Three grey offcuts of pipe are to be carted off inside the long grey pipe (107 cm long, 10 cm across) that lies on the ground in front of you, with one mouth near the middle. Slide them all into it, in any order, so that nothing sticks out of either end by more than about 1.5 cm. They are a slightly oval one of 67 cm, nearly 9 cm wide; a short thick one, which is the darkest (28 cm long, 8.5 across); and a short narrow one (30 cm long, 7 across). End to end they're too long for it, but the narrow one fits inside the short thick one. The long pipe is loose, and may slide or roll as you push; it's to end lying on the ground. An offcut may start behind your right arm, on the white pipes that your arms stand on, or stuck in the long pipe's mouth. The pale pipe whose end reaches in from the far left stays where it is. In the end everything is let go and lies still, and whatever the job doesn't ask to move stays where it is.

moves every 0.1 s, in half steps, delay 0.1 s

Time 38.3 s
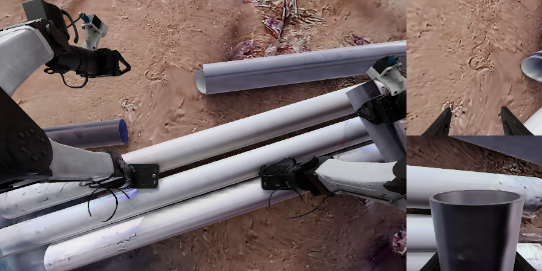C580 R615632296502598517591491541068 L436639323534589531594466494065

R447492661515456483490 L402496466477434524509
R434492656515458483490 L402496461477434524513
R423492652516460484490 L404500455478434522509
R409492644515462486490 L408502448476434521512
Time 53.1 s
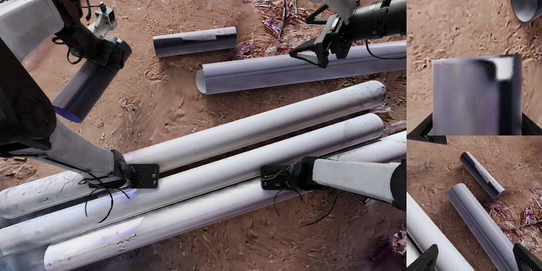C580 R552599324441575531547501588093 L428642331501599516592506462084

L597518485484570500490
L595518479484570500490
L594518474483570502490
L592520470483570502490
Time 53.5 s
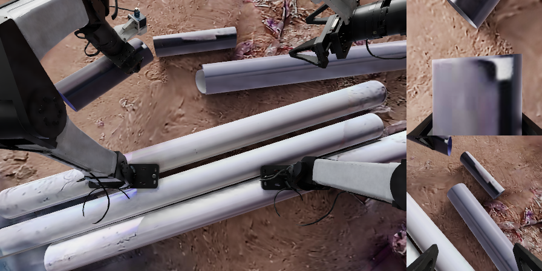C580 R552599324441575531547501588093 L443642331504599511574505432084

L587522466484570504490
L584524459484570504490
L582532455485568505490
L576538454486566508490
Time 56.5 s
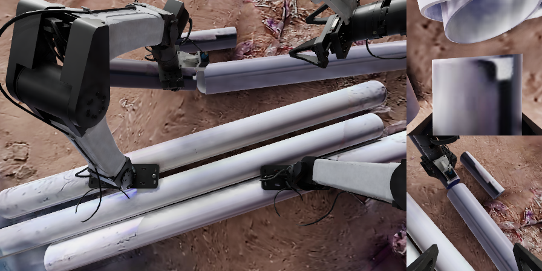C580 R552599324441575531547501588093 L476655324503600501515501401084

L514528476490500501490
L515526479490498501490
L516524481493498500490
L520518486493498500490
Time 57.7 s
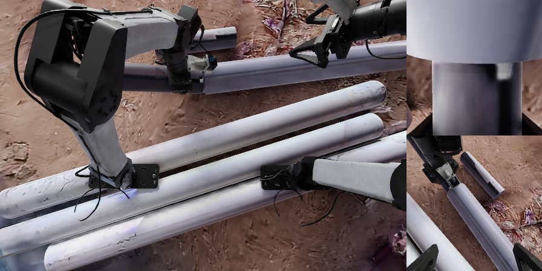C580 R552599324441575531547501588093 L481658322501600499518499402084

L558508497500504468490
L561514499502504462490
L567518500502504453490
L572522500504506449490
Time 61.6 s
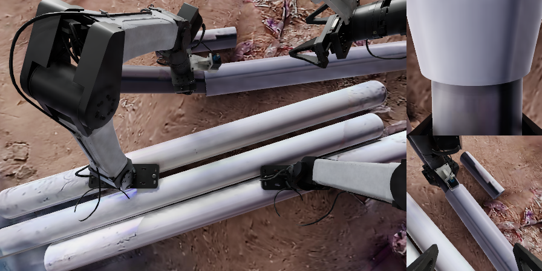C580 R552599324441575531547501588093 L486657321511599498516496401084

L564482526512500452490
L567490528514500453490
L571498530516502454490
L575504530516502456490
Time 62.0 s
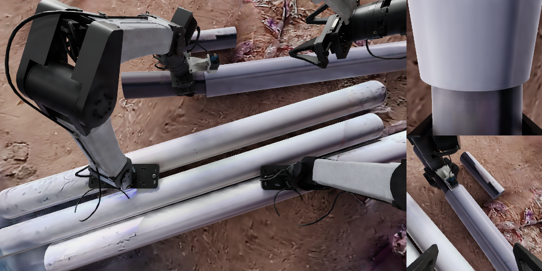C580 R552599324441575531547501588093 L489659321523597498517494402084

L574508532515502458490
L570514532513502466490
L566520530512502472490
L557518526512502479490
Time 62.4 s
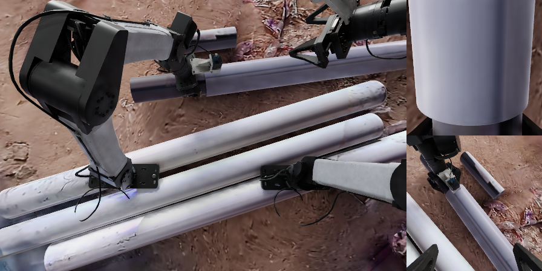C580 R552599324441575531547501588093 L494661322534594500517494402084

L548516526512502484490
L537512520509502489490
L528512516508502491490
L521510515507500492490
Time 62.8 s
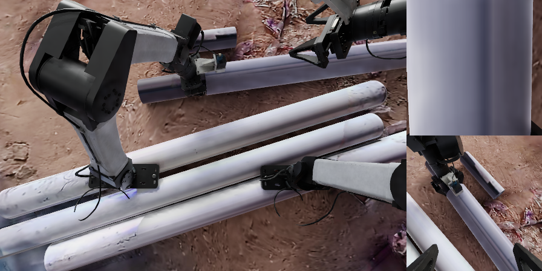C580 R552599324441575531547501588093 L498663323539592502516496401084

L521510515507500492490
L521510515507500492490
L521510515507500492490
L521510515507500492490
L521510515507500492490
L521510515507500492490
L521510515507500492490
L521510515507500492490
L521510515507500492490
L521510515507500492490
L521510515507500492514
L521510515507500492511
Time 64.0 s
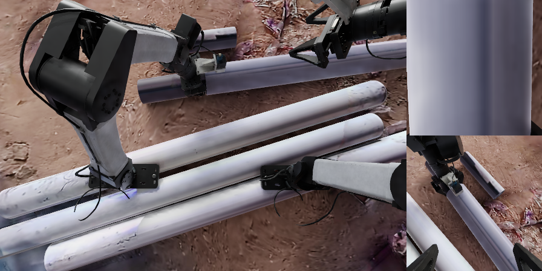C580 R552599324441575531547501588093 L498663323539592502516496401084

L521510515507500492510
L516508509503500495500
L514502513504500493500
L513494517507498492500
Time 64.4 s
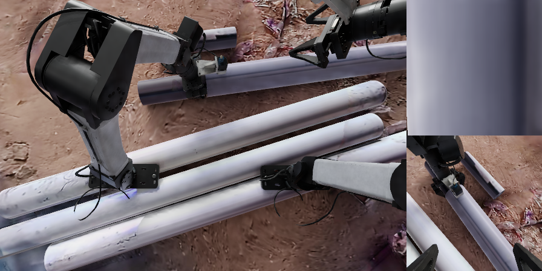C580 R552599324441575531547501588093 L499665323538592502515496401094

L506476517507498492500
L500462516507498492500
L492422514507498492500
L483384509507498492500
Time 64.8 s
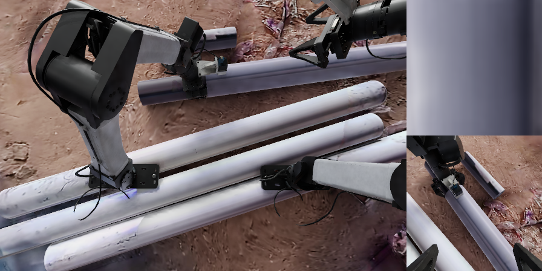C580 R552599324441575531547501588093 L500664322538592502515496401094

L488354521507498492500
L492348533506500494500
L509382556505500499500
L513420565500500504500
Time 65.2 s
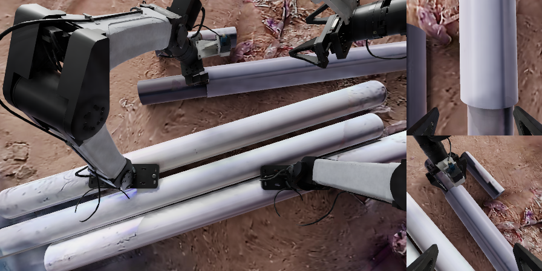C580 R552599324441575531547501588093 L501643330543590510515504401094

L517462582499500509500
L522500594497500512500
L519532597498498515500
L519544602503498515500
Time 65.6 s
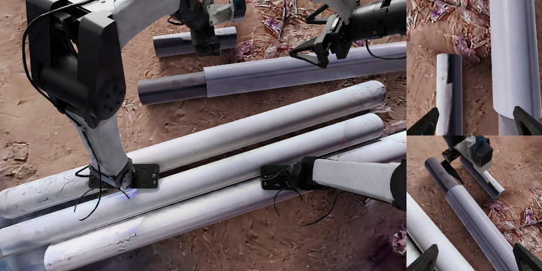C580 R552599324441575531547501588093 L510633347545588516515511402094

L513558589504498514500
L507568576505498512500
L494572545500498512500
L487568530499498509500
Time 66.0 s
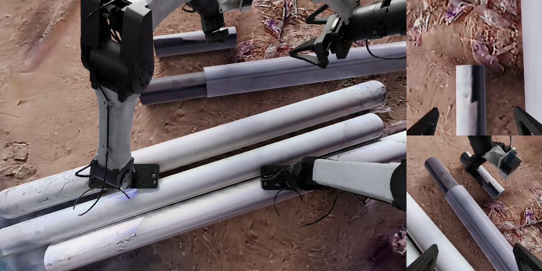C580 R552599324441575531547501588093 L515641362543588520515514402094

L484546519500500507500
L486526515503500506500
L486514512503500506500
L485510510501498505500
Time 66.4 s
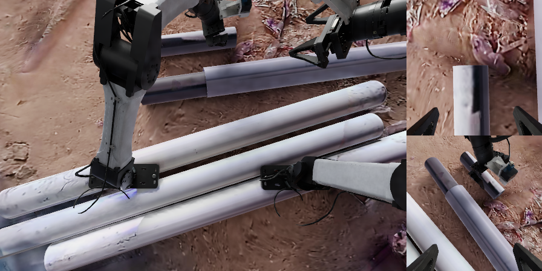C580 R552599324441575531547501588093 L515648364542589519515514402094

L483512509
L484512507500498504500
L484512507499498506500
L484512507499498506500
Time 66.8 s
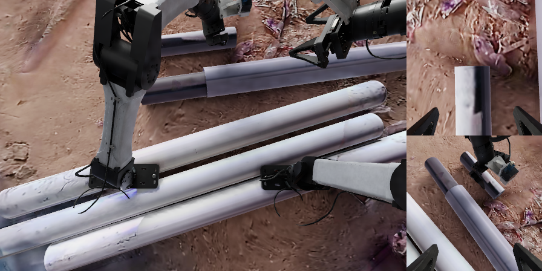C580 R552599324441575531547501588093 L516648364542589520515515402094

L484512504499498506500
L482514503499498506500
L482514503499498506500
L483514502499498506500
L483514502499498506500
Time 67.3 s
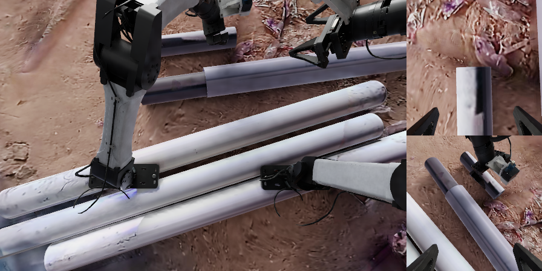C580 R552599324441575531547501588093 L516647365542588520515515402094

L481514501498498508500
L481514501498498508500
L481514501498498508500
L478518501496498507500
L476524502496498507500
L471534502497496510500
L467544504496496511500
L464562507495496513500
L460576505492496514500
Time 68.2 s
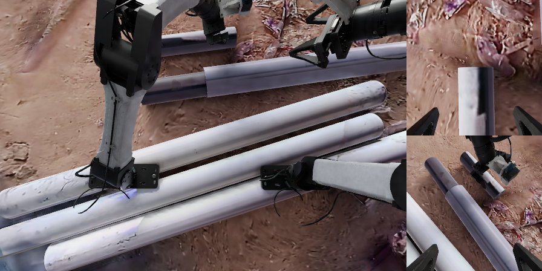C580 R552599324441575531547501588093 L516648366542588521515517403094

L461588507492496514500
L461592512494496510500
L464586514497496510500
L467582513498496508500
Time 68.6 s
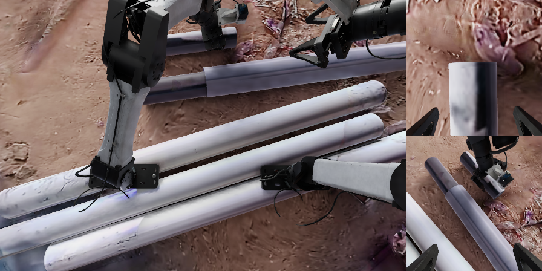C580 R552599324441575531547501588093 L515657366539590519515515402094

L470564508498496508500
L471552506498496508500
L470538503498496508500
L471530502498496508500
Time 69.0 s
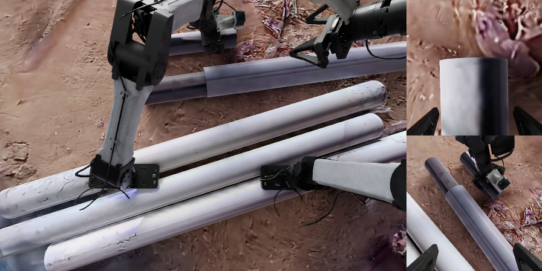C580 R552599324441575531547501588093 L514665368539590520515515402094

L470528499496496507500
L470528496495496509500
L468530495493496508460
L469530493493498508460
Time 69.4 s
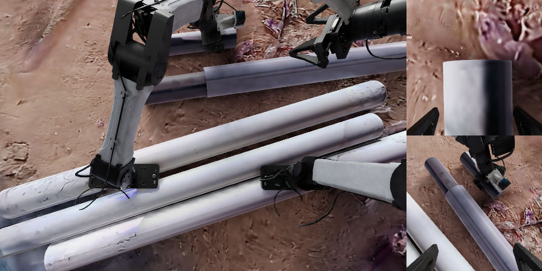C580 R552599324441575531547501588093 L514665369539590521515516403085

L469530493493498508460
L469528493493496508460
L468528495493496508460
L469528493493496508460
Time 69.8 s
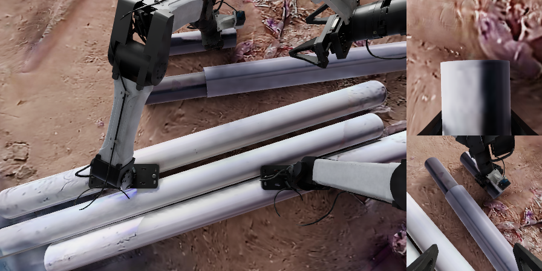C580 R552599324441575531547501588093 L514665369539590521515516403069

L471506494493498508490
L474484494494498506490
L478442494495498504490
L485400494496498502490
L488378497
L495364504504500498490
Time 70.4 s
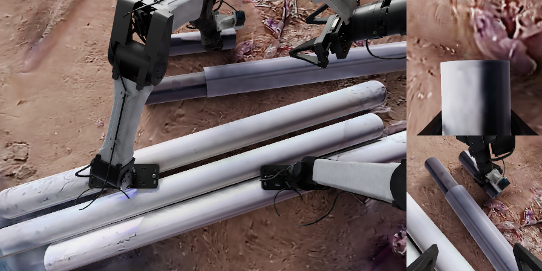C580 R552599324441575531547501588093 L514664367537591517515513402069

L495380509507500495490
L494406506506500497490
L490436501
L490450501
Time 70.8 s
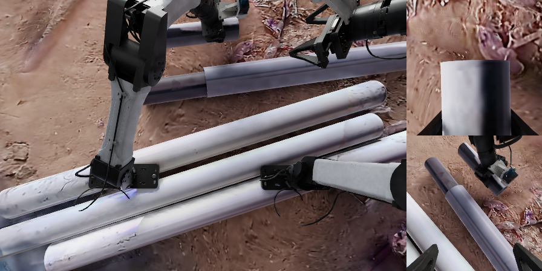C580 R552599324441575531547501588093 L514654368538591518515514402069

L489450503
L491450507
L491448507505498499490
L491448507505498499490
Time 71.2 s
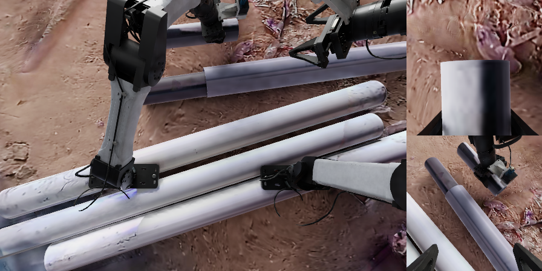C580 R552599324441575531547501588093 L514654367538591517515512402069

L492448509506498497490
L492448509506498497490
L492448509506498497490
L492448509506498497490
L492448509506500497490
L500500500500500500490
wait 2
L495498501
L493500500
L493500500
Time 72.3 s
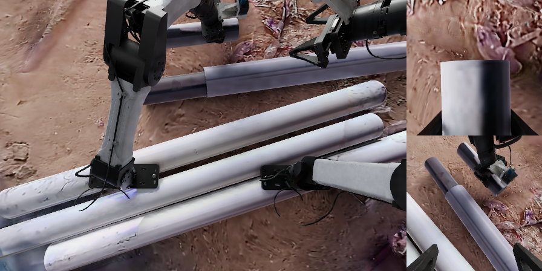C580 R552599324441575531547501588093 L514654367538591518515513402069

L488484500
L483470502
L458440501500498504490
L436410502500498507490
L402392505503498511490
L373372511507496511490
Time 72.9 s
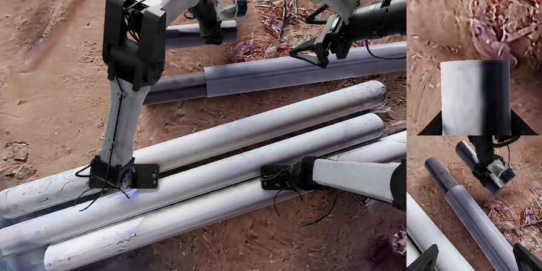C580 R552599324441575531547501588093 L511653365536592514515509401069

L351378505508496514490
L340400492508498518490
L339436470502500520490
L339466454497500524490
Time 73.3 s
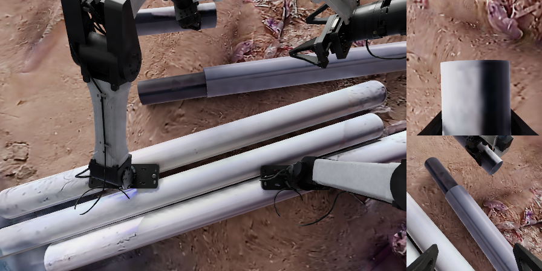C580 R552599324441575531547501588093 L491639368532593518518513402069

L344478446496502523490
L346474442497502524490
L350466435499504522490
L352460432500504521490
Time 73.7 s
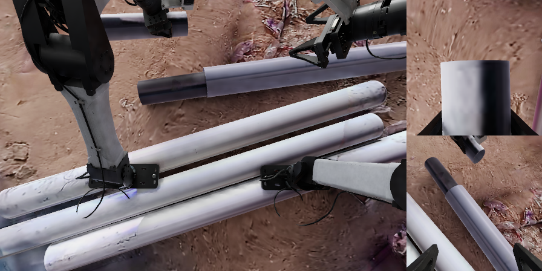C580 R552599324441575531547501588093 L468640361524596514518510402069

L360462423498504520490
L363468413495504520490
L373474400493506519490
L378476391491506520490
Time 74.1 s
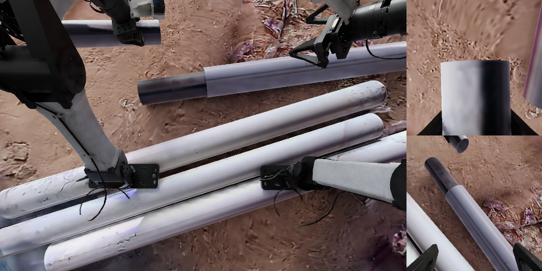C580 R552599324441575531547501588093 L448638351518598513519509402069

L386480382489506519490
L392484376487508518490
L403498369485508514490
L412510365483508513490
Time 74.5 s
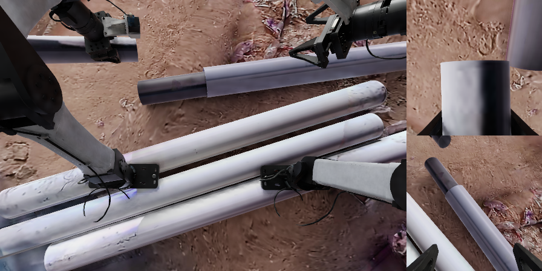C580 R552599324441575531547501588093 L432638335512599509518507402069

L430536371484508511490
L443554383486508512490
L468564416491508511490
L485566447494508510490
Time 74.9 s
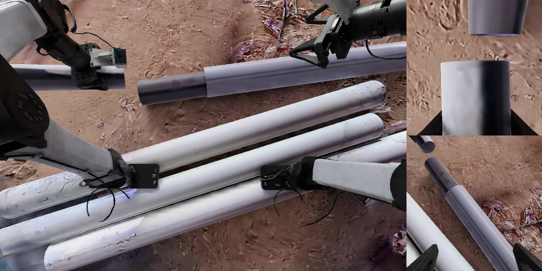C580 R552599324441575531547501588093 L423646316511599500518498402069

L503550479501506510490
L515540495501504510490
L518528497499502509490
L519522495496500507490
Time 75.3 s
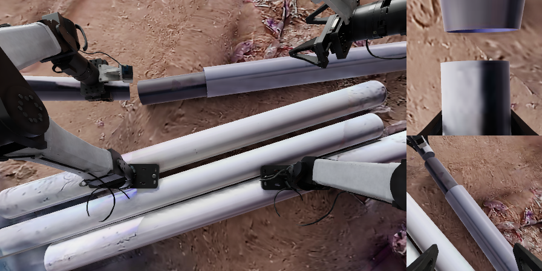C580 R552599324441575531547501588093 L425654313509600501514500401069

L508516486493496505490
L504512481491496504490
L497510477491496504490
L496508475489496503490
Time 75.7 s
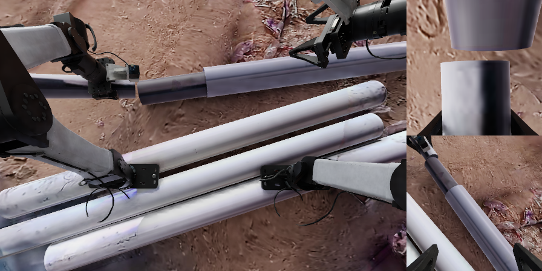C580 R552599324441575531547501588093 L427656315508600504514502401069

L496506472488496505490
L496506472488498505490
L496506472488498505490
L494506471488498505490
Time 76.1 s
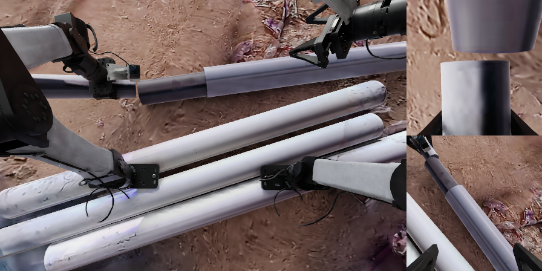C580 R552599324441575531547501588093 L428656315508600504514503401069

L494506471488498505490
L494506471488498505490
L494504471488498505490
L494504471488498505490
L494504471488498505490
L494504471488498505490
L494504471488498505490
L495504474489500503490
L497502477490500501490
